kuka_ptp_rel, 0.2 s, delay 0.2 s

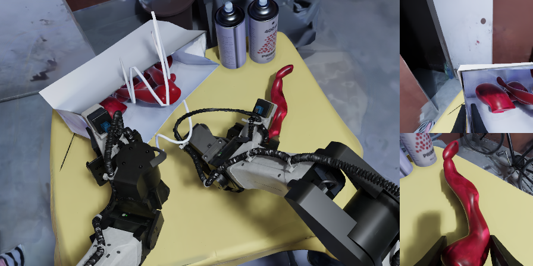R joints 37 111 65 -29 54 71, 378 -120 59, 59 -56 -58, -68 -74 3, 51. L joints -26 81 37 33 -57 0, 387 200 222, 85 52 -10, 50 -85 -16, 6. Camera 9 -10 861, 45 3 -89, -19 -97 -12

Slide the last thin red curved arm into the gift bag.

R: PTP_REL {A1 0.12, A2 0.01, A3 -0.22, A4 0.15, A5 0.12, A6 -0.16}
R: GRIP(44.1)
L: GRIP(0.4)
